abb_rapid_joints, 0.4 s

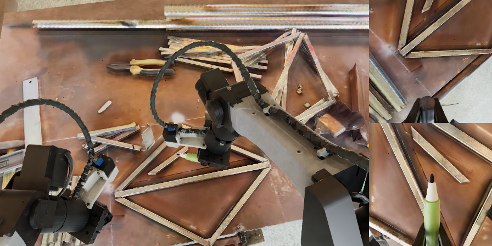R joints 5 97 69 -61 -13 -55, 299 -167 74, 0 23 -97, 87 -49 -12, 16. L joints -21 84 61 -58 18 21, 241 79 105, 3 -35 -94, -70 -68 23, 18. Camera 91 -43 702, 44 -15 -88, -33 -95 0
T_ROB_R: MoveAbsJ [4.5,97.5,69.2,-60.5,-13.5,-55.5], vmax, fine, tool0;
T_ROB_R: g_MoveTo 16.2;
T_ROB_L: MoveAbsJ [-21.4,83.9,61.1,-57.8,18.1,21.1], vmax, fine, tool0;
T_ROB_L: g_MoveTo 17.8;

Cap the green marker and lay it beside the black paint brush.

T_ROB_R: MoveAbsJ [4.7,92.7,67.7,-63.4,-20.1,-49.3], vmax, fine, tool0;
T_ROB_R: g_MoveTo 1.2;
T_ROB_L: MoveAbsJ [-15.3,78.9,56.7,-47.1,32.7,7.7], vmax, fine, tool0;
T_ROB_L: g_MoveTo 3.9;
